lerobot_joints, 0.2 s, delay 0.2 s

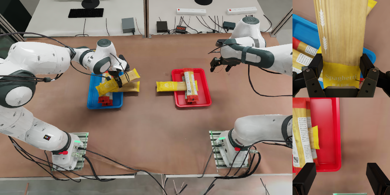R joints 2 -21 7 -146 2 125 9, 406 -460 238, 0 -1 -100, -1 -100 1, 82. L joints -22 5 -16 -134 0 139 25, 399 210 143, -1 -1 -100, -89 -46 2, 69. Camera -184 5 1073, 44 1 -90, -2 -100 -2
{"right_j1.pos": 1.8, "right_j2.pos": -21.0, "right_j3.pos": 7.0, "right_j4.pos": -146.0, "right_j5.pos": 1.8, "right_j6.pos": 124.6, "right_j7.pos": 8.5, "right_grip.pos": 100, "left_j1.pos": -21.7, "left_j2.pos": 4.8, "left_j3.pos": -15.5, "left_j4.pos": -134.5, "left_j5.pos": -0.5, "left_j6.pos": 139.0, "left_j7.pos": 24.5, "left_grip.pos": 83}

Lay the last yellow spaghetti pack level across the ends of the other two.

{"right_j1.pos": 1.8, "right_j2.pos": -22.9, "right_j3.pos": 6.1, "right_j4.pos": -146.6, "right_j5.pos": 2.2, "right_j6.pos": 123.9, "right_j7.pos": 6.6, "right_grip.pos": 100, "left_j1.pos": -28.6, "left_j2.pos": 21.6, "left_j3.pos": -20.1, "left_j4.pos": -111.2, "left_j5.pos": 9.3, "left_j6.pos": 131.1, "left_j7.pos": 35.0, "left_grip.pos": 36}
